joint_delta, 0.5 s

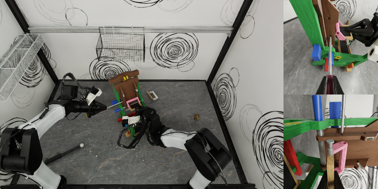R joints 38 95 42 37 10 -87, 387 -37 169, 86 45 -25, 23 11 97, 8. L joints -6 95 65 -24 53 29, 375 138 185, 29 -83 -47, -85 -45 26, 12. Camera -125 -53 897, 64 -1 -77, -1 -100 1

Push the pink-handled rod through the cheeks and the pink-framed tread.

R500506503503500500492 L493503502508490492488
